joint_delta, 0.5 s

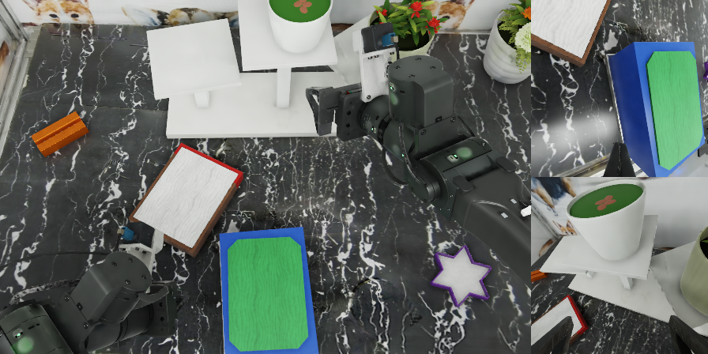R joints 25 86 68 -9 -3 12, 418 -90 251, 78 43 -46, 39 -90 -20, 90. L joints -49 40 31 -43 2 -49, 141 139 116, 38 -47 -79, -9 -87 48, 0. Camera -17 6 836, 44 1 -90, 2 -100 -1

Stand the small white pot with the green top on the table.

R561591554602654437501 L508508499491508504500
